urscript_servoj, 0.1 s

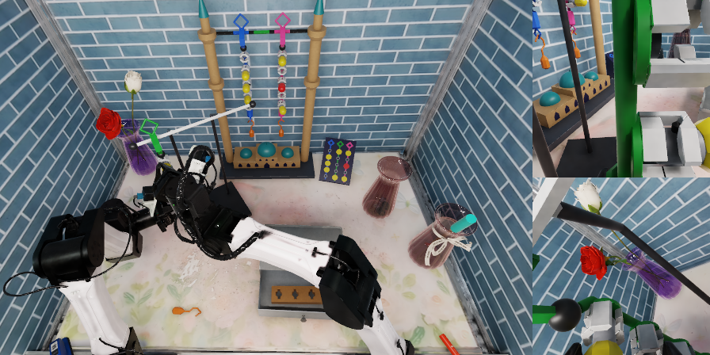R joints 62 122 109 8 30 52, 370 212 342, 85 52 -8, 29 -58 -76, 50. L joints 14 118 44 76 76 1, 414 238 147, 47 -88 0, -88 -47 -5, 20. Camera -89 -39 847, 65 3 -76, 1 -100 -3
servoj([1.0889, 2.1246, 1.9026, 0.1381, 0.5274, 0.9001]) # right
rq_move(118) # right
servoj([0.2416, 2.0656, 0.7709, 1.3228, 1.3210, 0.0192]) # left
rq_move(201) # left

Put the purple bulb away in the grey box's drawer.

servoj([1.1292, 2.0200, 1.7249, 0.3098, 0.5974, 0.8652]) # right
rq_move(116) # right
servoj([0.2449, 2.0588, 0.7724, 1.2820, 1.2983, 0.0081]) # left
rq_move(233) # left
